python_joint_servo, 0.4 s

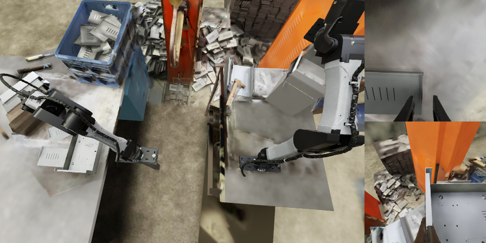R joints 1 92 116 -55 30 18, 416 -391 419, 75 -49 -45, -56 -83 -1, 2. L joints 68 114 84 -53 5 30, 161 676 45, 13 9 -99, 61 -79 1, 26. Camera -117 74 854, 35 2 -94, 7 -100 0
right.servo_j([0.011, 1.603, 2.021, -0.964, 0.529, 0.307])
right.gripper.move(0.002)
left.servo_j([1.194, 1.984, 1.462, -0.918, 0.086, 0.531])
left.gripper.move(0.026)

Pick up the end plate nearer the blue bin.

right.servo_j([-0.024, 1.704, 2.082, -0.988, 0.539, 0.311])
right.gripper.move(0.000)
left.servo_j([1.194, 1.985, 1.463, -0.918, 0.090, 0.530])
